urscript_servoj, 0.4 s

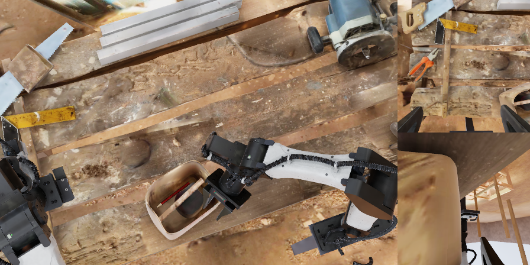R joints 49 98 64 -41 -39 116, 146 23 94, -35 56 -75, -87 -49 4, 40. L joints 14 77 99 -83 7 11, 280 358 312, 49 0 -87, 1 -100 1, 94. Camera -12 115 1299, 28 -10 -95, -33 -94 0
servoj([0.8619, 1.7189, 1.1246, -0.7171, -0.6826, 2.0239]) # right
rq_move(148) # right
servoj([0.2412, 1.3523, 1.7339, -1.4536, 0.1161, 0.1938]) # left
rq_move(0) # left

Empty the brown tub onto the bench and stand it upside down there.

servoj([0.8571, 1.7092, 1.0861, -0.6497, -0.7080, 2.0325]) # right
rq_move(147) # right
